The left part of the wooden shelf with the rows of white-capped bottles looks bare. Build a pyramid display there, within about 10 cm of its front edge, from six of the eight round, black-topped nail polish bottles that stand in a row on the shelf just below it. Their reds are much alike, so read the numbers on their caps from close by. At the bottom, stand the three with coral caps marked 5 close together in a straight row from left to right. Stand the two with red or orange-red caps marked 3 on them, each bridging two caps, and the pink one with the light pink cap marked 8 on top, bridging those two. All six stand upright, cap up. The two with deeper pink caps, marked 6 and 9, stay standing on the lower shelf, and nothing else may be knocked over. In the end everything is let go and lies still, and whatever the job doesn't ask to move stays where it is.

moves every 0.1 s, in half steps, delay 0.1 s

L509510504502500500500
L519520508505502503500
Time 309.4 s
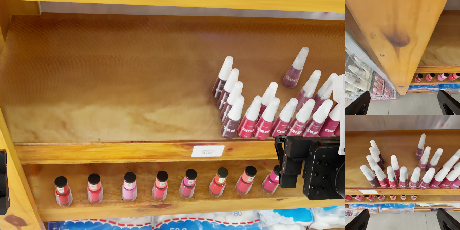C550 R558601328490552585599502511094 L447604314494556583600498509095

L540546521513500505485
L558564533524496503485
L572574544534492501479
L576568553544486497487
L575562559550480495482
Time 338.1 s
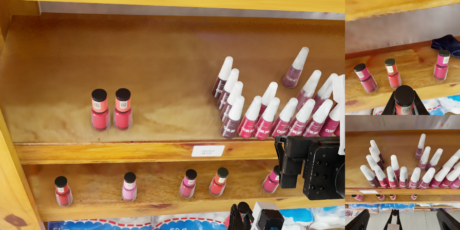C550 R558601328490552585599502511094 L544661332496512599599512503021

L373360501511490478500
L401344495508496481500
L436328492507500485500
L454328494504500491500
L464336494
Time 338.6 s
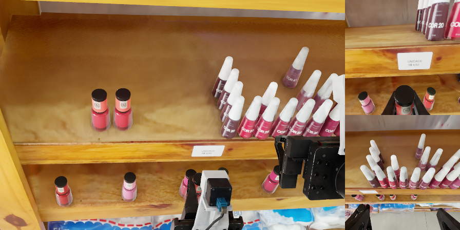C550 R558601328490552585599502511094 L523635332492507599600501508021

L468346497497498505500
L459358510496498507500
L446368521496498509500
L425416545496498509500
L413456563496500509500
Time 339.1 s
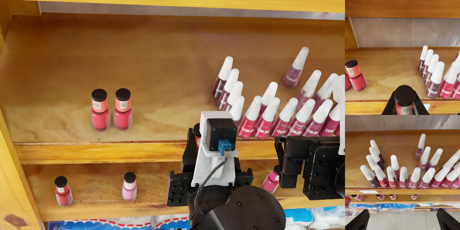C550 R558601328490552585599502511094 L518606335492506599600498508021

L415492563496502507500
L425508555497504505500
L448510532500506502500
L466498517503508497500
L479482502506506493500
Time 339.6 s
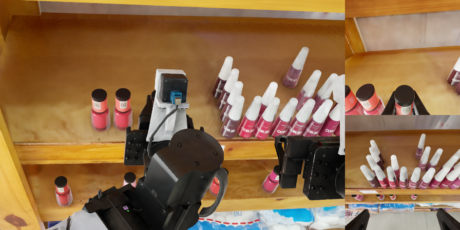C550 R558601328490552585599502511094 L504609348489510599599505511021

L485474495506504493500
L486468491506502493500
L484470490506500493500
L482470490506500493500
L482468490506498493500
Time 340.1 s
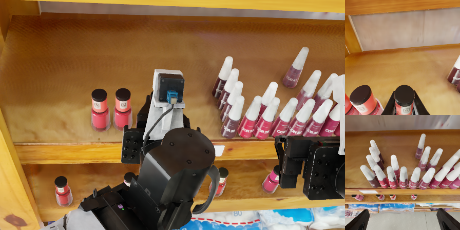C550 R558601328490552585599502511094 L504610349492511599600505507021

L483472492506498493500
L489484495505498495500
L494498499
L498508502
L500506502
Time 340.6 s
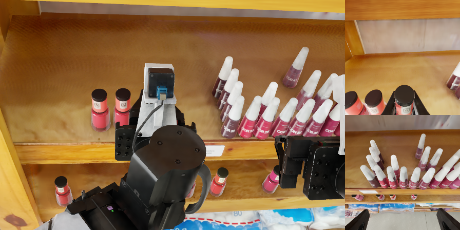C550 R558601328490552585599502511094 L502606348492508599600501508021

hold
L500504502
L500504500
L500504502
L500506500
L500504500
L500504500
L500504500
L500504500
L499510504
L496516507
L495522511
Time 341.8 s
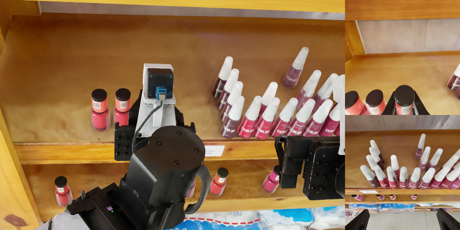C550 R558601328490552585599502511094 L501606348492507599600501508021

L495526515
L499524512
L505520507
L509514504
L510512502
